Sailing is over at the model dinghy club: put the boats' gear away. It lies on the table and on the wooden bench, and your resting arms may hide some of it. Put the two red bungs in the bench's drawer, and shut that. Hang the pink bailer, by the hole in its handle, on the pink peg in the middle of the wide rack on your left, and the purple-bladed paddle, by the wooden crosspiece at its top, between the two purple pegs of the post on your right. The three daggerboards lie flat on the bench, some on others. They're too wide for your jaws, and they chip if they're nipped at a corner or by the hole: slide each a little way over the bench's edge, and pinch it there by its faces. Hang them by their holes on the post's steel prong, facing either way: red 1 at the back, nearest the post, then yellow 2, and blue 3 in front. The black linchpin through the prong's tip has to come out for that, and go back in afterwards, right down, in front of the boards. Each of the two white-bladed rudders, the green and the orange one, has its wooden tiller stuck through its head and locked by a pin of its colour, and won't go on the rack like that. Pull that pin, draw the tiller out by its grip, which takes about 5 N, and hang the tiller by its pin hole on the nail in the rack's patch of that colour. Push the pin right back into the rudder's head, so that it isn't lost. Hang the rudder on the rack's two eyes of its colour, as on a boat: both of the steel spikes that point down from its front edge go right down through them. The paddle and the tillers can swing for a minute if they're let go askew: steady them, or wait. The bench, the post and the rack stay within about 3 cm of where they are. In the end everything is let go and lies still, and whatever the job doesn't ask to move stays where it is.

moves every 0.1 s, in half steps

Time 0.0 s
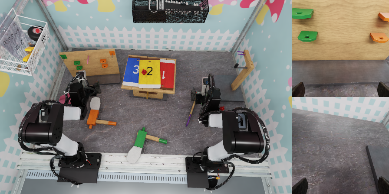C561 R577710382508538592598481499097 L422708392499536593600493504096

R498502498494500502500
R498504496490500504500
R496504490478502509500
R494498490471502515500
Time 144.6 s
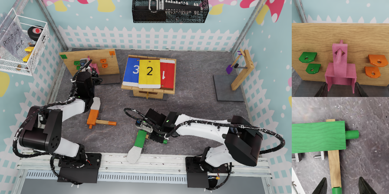C561 R509721319476596513531495595044 L426691399482527595598502518037

R505508478490490500500 L500498496
R503504482492494500500 L500498496
R501502486494496502500 L500498496
R503504488494496500500 L500498496
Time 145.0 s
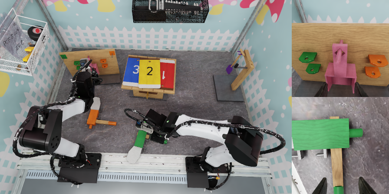C561 R509721318476596512529496595044 L426691399482527595598502518037

R503504488494496500500 L500498496
R504504490494496500500
R504504490494498500500
R503504488494498500500
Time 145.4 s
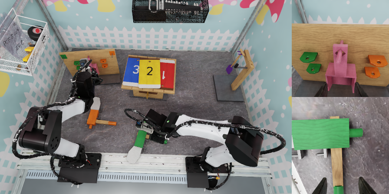C561 R509721318476596512529496596044 L426690399481527595598502519037

R503504488494498500500
R504504490494498500500
R504504490494498500500
R504504490494498500500
R504504490494498500500
R504504490494498500500
R504504490494498500500
R502502492
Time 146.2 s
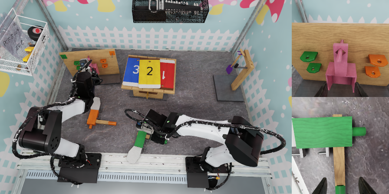C561 R510722317476597510529498596044 L426690398481527594598502519037

R500500494
hold
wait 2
R498506500
R496510500
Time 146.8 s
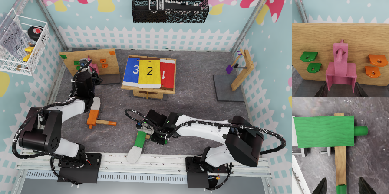C561 R510722317476597509528499596044 L426690398481527594598502519037

R492522500
R488532503500498502500
R488530503
R486530503
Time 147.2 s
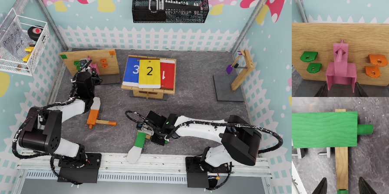C561 R510725317476597508528499596044 L426690398481527594598502519037

R482526505
R482526505
R484524503
R484522503
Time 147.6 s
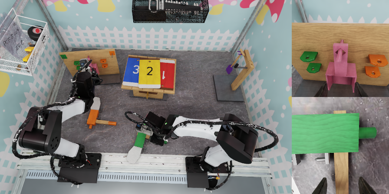C561 R509728317476597508528499596044 L426690398481527594598502519037

R484522503
R486524501
R488522501
R488520501
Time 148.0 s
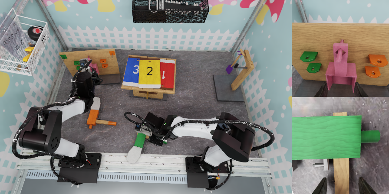C561 R508730317476597508528499596044 L426690398481527594598502519037

R490514500
R492512500
R492510498
R494510498
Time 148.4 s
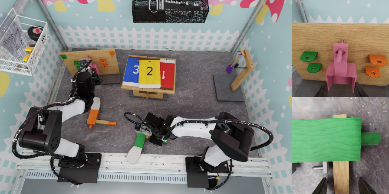C561 R508731318475596509528499596044 L426690398481527594598502519037

R494510498
R494510498
R494510498
R494510498
R494510498
R496508498
R496504500
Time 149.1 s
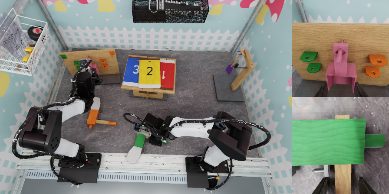C561 R507732317475597508527499596044 L426690398481527594598502519037

hold
hold
hold
hold
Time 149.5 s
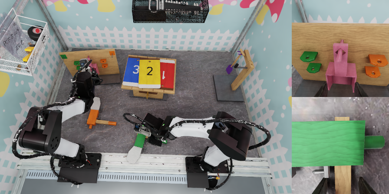C561 R507732317475596508527499596044 L426690398481527594598502519037

R500502500498500500460
R500500500498500500460
R502500500498500500478
R502500502500500498484
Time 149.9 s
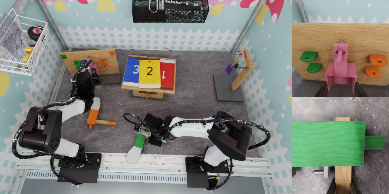C561 R507732317475596508527499596018 L426690398481527594598502519037

R502500502500500498484
R502500502500500498484
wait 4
R502492502 L506496492500506500500
R502482502 L513492483498512500500
R500456502504498502490 L528480463496524500500
R496430504508496506490 L544470446494534502500
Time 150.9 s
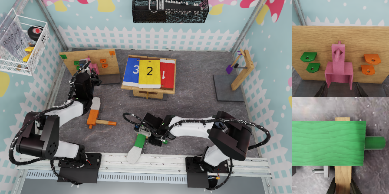C561 R508730317477597507527500596018 L427687395487526596599501514037

R494434504510496508490 L536484456492530502500
R486420507519490511490 L544492454490534504500
R484414507527484513490 L550504450484538507500
R484418509527486513490 L546508450482536507500
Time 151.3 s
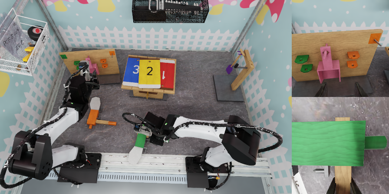C561 R508722316475596511522494597018 L433681388502525597600501498037

R481414515533484519490 L551494444486540505500
R479418521537482518490 L553494440484544505500
R481428519535484516490 L550502446484540505500
R479432523537482518490 L553496442484542505500
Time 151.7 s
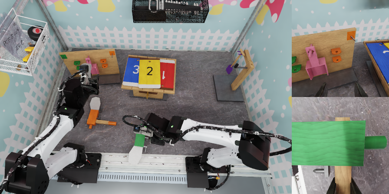C561 R506714317468592521513483598018 L439677379519528594598502480037

R477436527541482520490 L557490439484544505500
R477442527539484520490 L550486448486540505500
R475442527541484522490 L553472444490542504500
R473442529545484522490 L555470439490544504500
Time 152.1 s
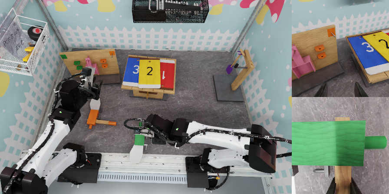C561 R505709319462587531505468595018 L446674370535532588592502462037

R473444527541486522490 L549478444490540504500
R471436529543488524490 L551472440490542502500
R469430531547488526490 L555472433490544502500
R471434529543490524490 L549476442490540502500
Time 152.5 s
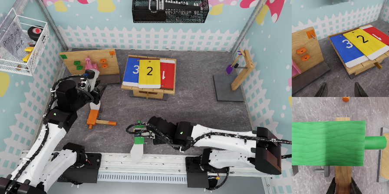C561 R504705321456580541498453589018 L453669362551535578584501445037

R471428531545490526490 L551470436492542502500
R469422533549492526490 L551470432490544502500
R471426529545494526490 L545474440492540502500
R469420531547494526490 L547468434492542502500
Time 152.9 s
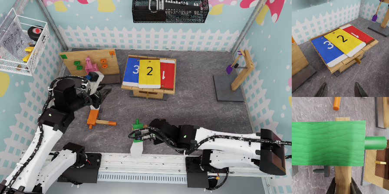C561 R502701323450570551494439579018 L459665353565538566572500430037

R471414533549496528490 L551468430492544502500
R473418531545498528490 L545472436492538502500
R473412531547500530490 L545470434492540502500
R471404533551500530490 L545472432490542502500
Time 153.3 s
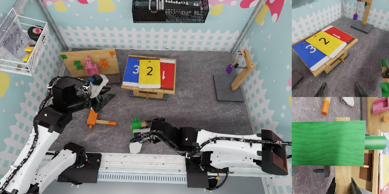C561 R500696326446559560492426567018 L466659344576539552557499418037

R475408531547502530490 L541472440492538502500
R475398533551504532490 L543470438490540502500
R475390533554506534490 L543476436488540503500
R479398529545506532490 L534480448490532502500
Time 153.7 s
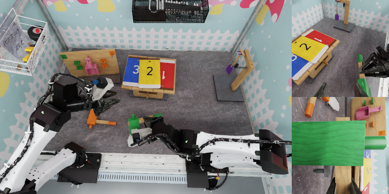C561 R497691329442545569493414550018 L472654335584540536541497409037

R481394529548510534490 L524486459492524500500
R483396531545512532490 L515490471494518500500
R485402527543512530490 L513490477494516500500
R489404527539514530490 L509488484496512500500
